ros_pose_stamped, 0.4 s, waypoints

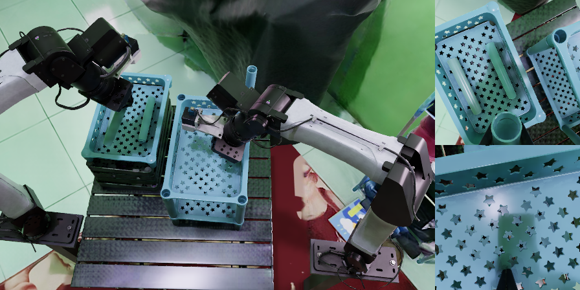R 180 -37 191, 7 44 -90, 99 -16 0, 0. L 237 172 268, 32 -20 -92, -41 -91 6, 21. Camera -223 -80 950, 48 4 -88, 10 -99 1
right_pose: {position: {x: 0.1795, y: -0.0373, z: 0.1908}, orientation: {x: -0.743, y: -0.630, z: -0.173, w: 0.147}}
right_gripper: {position: 0.0000}
left_pose: {position: {x: 0.2369, y: 0.1725, z: 0.2681}, orientation: {x: 0.960, y: -0.200, z: 0.183, w: 0.067}}
left_gripper: {position: 0.0211}

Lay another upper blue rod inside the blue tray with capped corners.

right_pose: {position: {x: 0.1708, y: -0.0561, z: 0.1693}, orientation: {x: -0.749, y: -0.632, z: -0.145, w: 0.134}}
left_pose: {position: {x: 0.3235, y: 0.1825, z: 0.1724}, orientation: {x: 1.000, y: -0.003, z: 0.004, w: 0.002}}
left_gripper: {position: 0.0000}
